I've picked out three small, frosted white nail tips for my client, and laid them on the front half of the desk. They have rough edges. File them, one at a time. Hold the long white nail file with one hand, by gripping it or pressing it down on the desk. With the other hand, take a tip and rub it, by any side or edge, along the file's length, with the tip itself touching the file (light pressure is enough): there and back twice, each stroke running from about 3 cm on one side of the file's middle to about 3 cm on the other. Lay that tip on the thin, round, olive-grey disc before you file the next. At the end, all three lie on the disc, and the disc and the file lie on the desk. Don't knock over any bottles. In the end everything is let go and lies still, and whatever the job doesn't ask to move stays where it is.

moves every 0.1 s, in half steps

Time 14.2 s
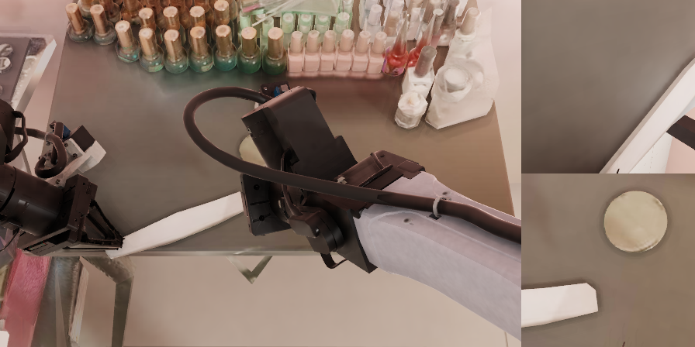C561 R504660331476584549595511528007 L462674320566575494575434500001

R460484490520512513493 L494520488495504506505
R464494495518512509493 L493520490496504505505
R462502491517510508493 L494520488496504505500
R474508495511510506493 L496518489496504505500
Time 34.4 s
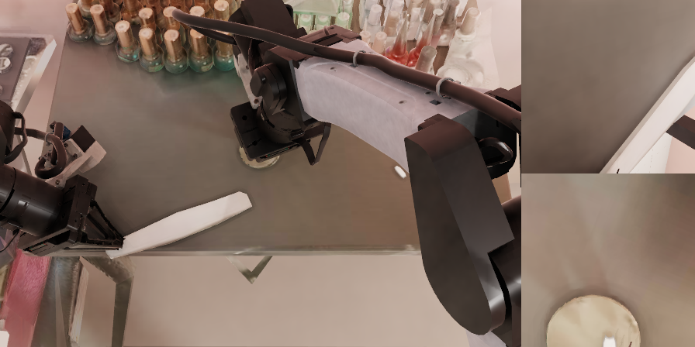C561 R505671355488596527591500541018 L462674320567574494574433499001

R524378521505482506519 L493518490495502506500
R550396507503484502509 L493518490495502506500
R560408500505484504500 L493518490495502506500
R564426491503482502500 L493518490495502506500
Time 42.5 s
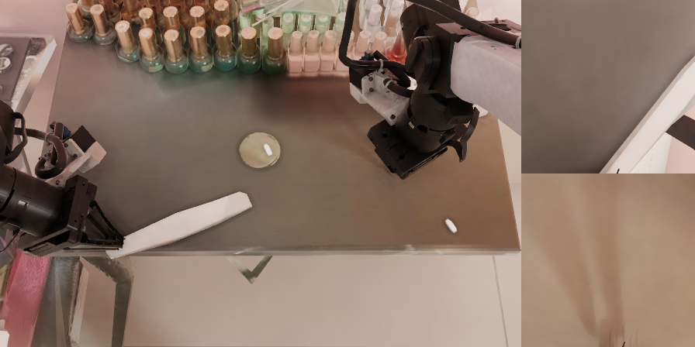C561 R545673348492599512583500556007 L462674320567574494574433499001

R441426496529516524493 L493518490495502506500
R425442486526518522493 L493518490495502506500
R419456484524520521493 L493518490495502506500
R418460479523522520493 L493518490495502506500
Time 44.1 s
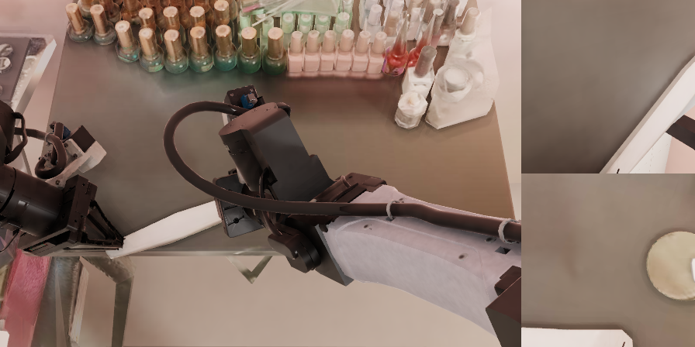C561 R495665336469576556592510537007 L462674320567574494574433499001

R461518488514528515493 L493518490495502506500
R458512493523532520493 L493518490495502506500
R468508493516526515493 L493518490495504506500
R496518499508522506493 L493518490495502506500
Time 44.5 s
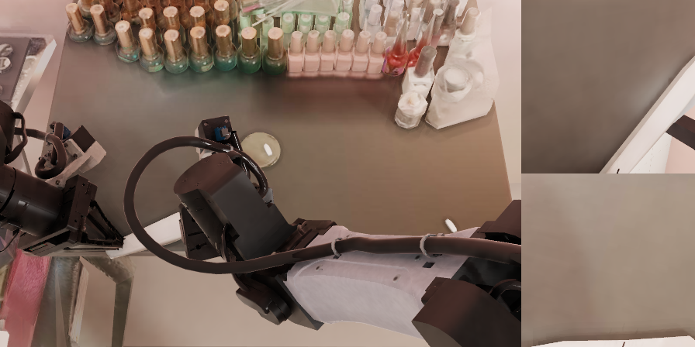C561 R487669333467568565594515531007 L462674320567574494574433499001

R512518511505518504493 L493518490495502506500
R511518508503514502493 L493518490495502506500
R509518504500510500493 L493518490495502506500
R507512500500508500493 L493518490495502506500
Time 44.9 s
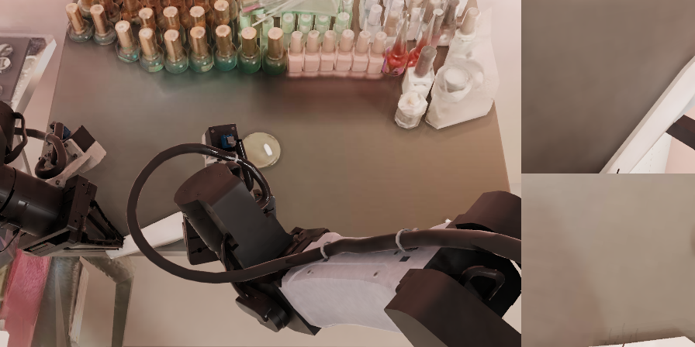C561 R488672334470568567595515527007 L462674320567574494574433499001

R508516499498506499493 L493518490495502506500
R510522493495504496493 L493518490495502506500
R513528490492502497493 L493518490495502506500
R515532486491502496493 L493518490495502506500
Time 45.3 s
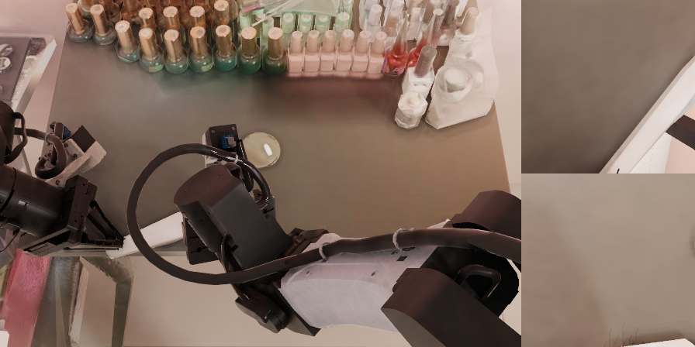C561 R488672334470567568595515527007 L462674320567574494574433499001

R516538485490502493493 L493518490495502506500
R519542482489502492493 L493518490495502506500
R521548478487502490493 L493518490495502506500
R521548478487502490493 L493518490495502506500
R521548478486502492493 L493518490495502506500
R521548478486502492493 L493518490495502506500
R521548478487502490493 L493518490495502506500
R521548478487502490493 L493518490495502506500
R521548478487502490493 L493518490495502506500
R521548478487502490493 L493518490495502506500
R521548478487502490493 L493518490495502506500
R521548478486502492493 L493518490495502506500
R491528478490498497493 L493518490495502506500
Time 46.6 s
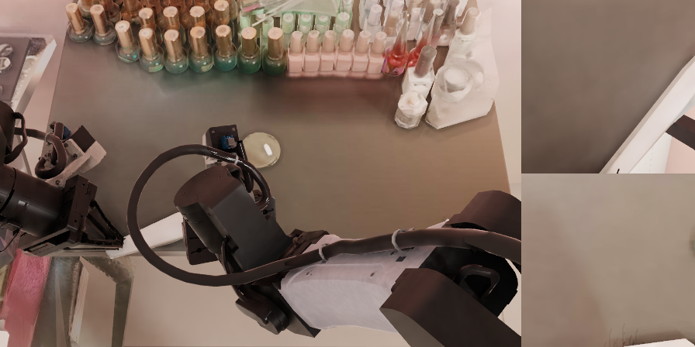C561 R488672334470567569595515527007 L462674320567574494574433499001

R460508480492496504493 L493518490495502506500
R449508474492496504493 L493518490495502506500
R440508470492496504493 L493518490495502506500
R443510470492498504493 L493518490495502506500
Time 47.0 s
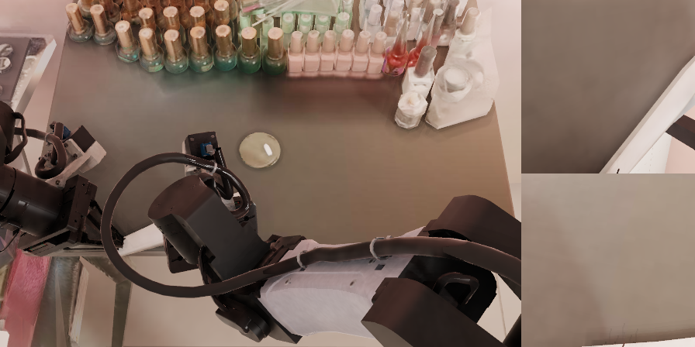C561 R481672331469567568595515528007 L462674320567574494574433499001

R444512471492500504493 L493518490495502506500
R446512472492500504493 L493518490495502506500
R447512470492500504493 L493518490495502506500
R447512470492500501493 L493518490495502506500
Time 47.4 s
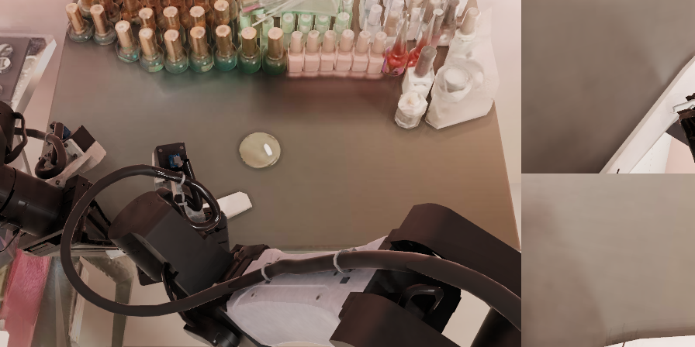C561 R474672327469567568595515529007 L462674320567574494574433499001

R447512470492502501493 L493518490495502506500
R453512472493502502493 L493518490495502506500
R461512476492502504493 L493518490495502506500
R501512496494504501493 L493518490495502506500
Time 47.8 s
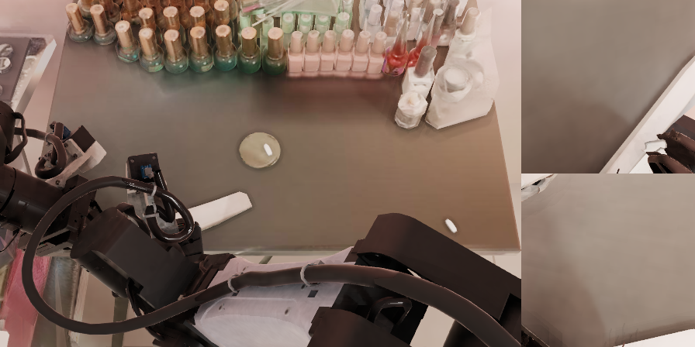C561 R468672325469567568595515528007 L462674320567574494574433499001

R536512515496506495493 L493518490495502506500
R562514527498508493493 L493518490495502506500
R573514530498506493493 L493518490495502506500
R580514530497506490493 L493518490495502506500
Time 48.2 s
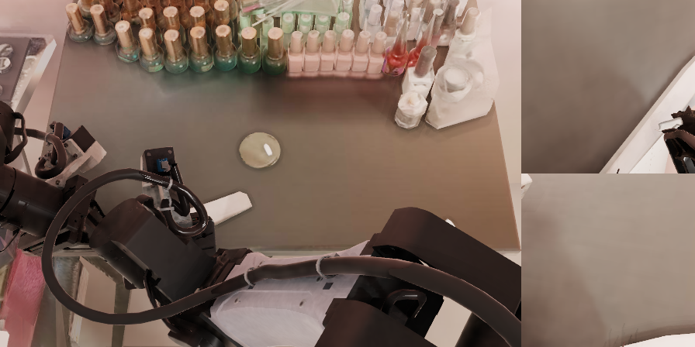C561 R472672327469567568595517527007 L462674320567574494574433499001

R575514526497504490493 L493518490495502506500
R573514522497504490493 L493518490495502506500
R572512521499502492493 L493518490495502506500
R572512521499502492493 L493518490495502506500
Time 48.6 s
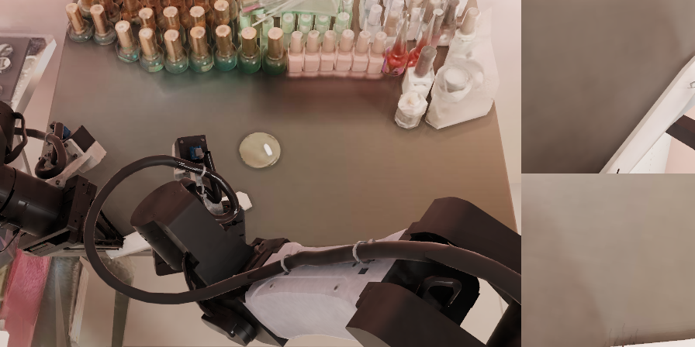C561 R480672331470566568595517526007 L462674320567574494574433499001

R572512521497502490493 L493518490495502506500
R570512520497502490493 L493518490495502506500
R562512517496502492493 L493518490495504506500
R556512512498502493493 L493518490495504506500
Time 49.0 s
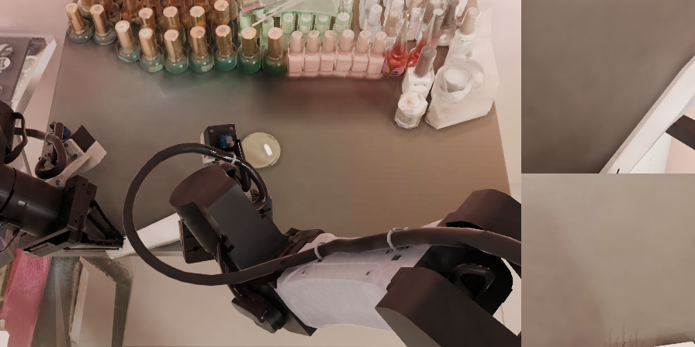C561 R487672334470566569595516526007 L462674320567574494574433499001

R516512495495498496493 L493518490495502506500
R478512479494496498493 L493518490495502506500
R456512469492494501493 L493518490495502506500
R444510468492494501493 L493518490495502506500
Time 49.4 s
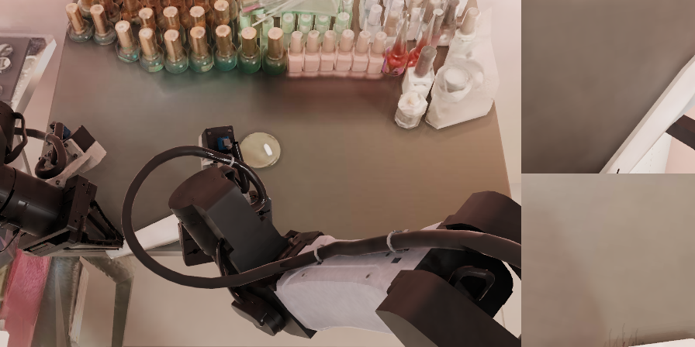C561 R486672333470567568595515527007 L462674320567574494574433499001

R443510470490496503493 L493518490495502506500
R444510471492500504493 L493518490495502506500
R444510471492500504493 L493518490495502506500
R444510471493500502493 L493518490495502506500
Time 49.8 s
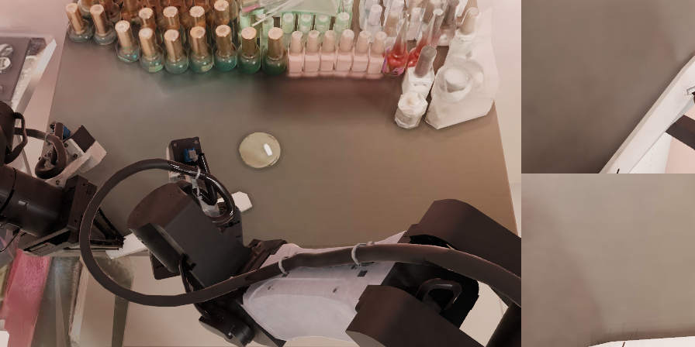C561 R477672329469567567595515529007 L462674320567574494574433499001

R446512472493502502493 L493518490495502506500
R447512470493502502493 L493518490495502506500
R449512472492502504493 L493518490495502506500
R456512475492502504493 L493518490495502506500
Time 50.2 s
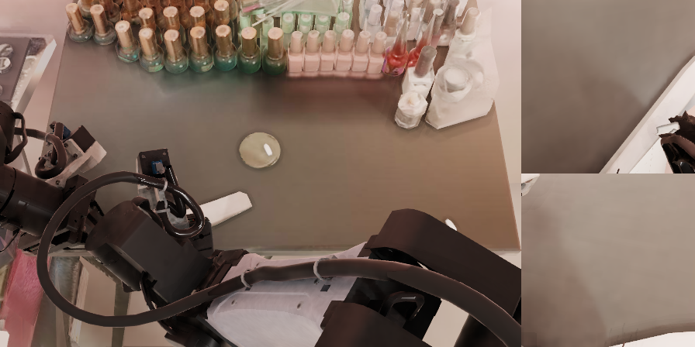C561 R470672326469567568595515528007 L462674320567574494574433499001

R462512477493500502493 L493518490495502506500
R501512496496504499493 L493518490495502506500
R536512515496506495493 L493518490495502506500
R562514527498508493493 L493518490495502506500
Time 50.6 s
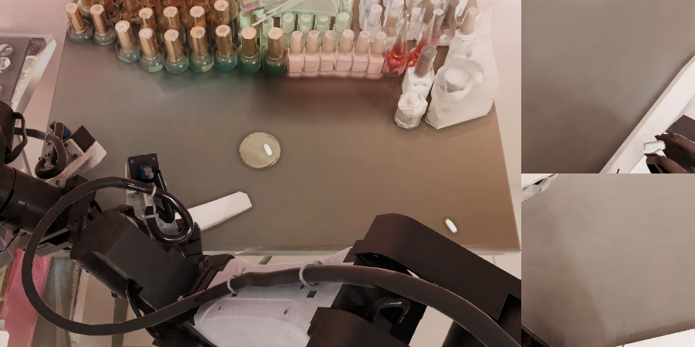C561 R468672325468567568595516528007 L462674320567574494574433499001

R574514528498508493493 L493518490495502506500
R578514529497506490493 L493518490495502506500
R575514526497504490493 L493518490495502506500
R574514525497504490493 L493518490495502506500
